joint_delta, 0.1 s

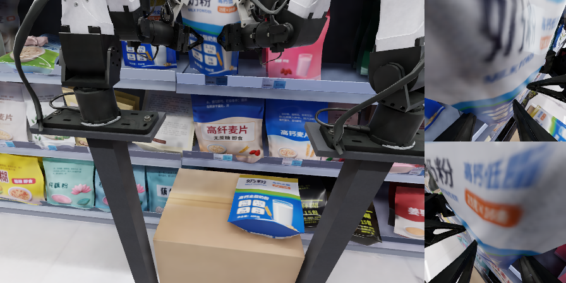R joints 38 110 33 64 0 0, 363 37 152, 77 60 -21, 62 -79 0, 60. L joints 1 102 20 66 42 12, 365 142 149, 72 -66 -20, -68 -74 -2, 54. Camera -362 3 282, 83 9 -56, 12 -99 1

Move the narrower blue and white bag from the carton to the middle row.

R493505590428402507495 L465512584405556481495
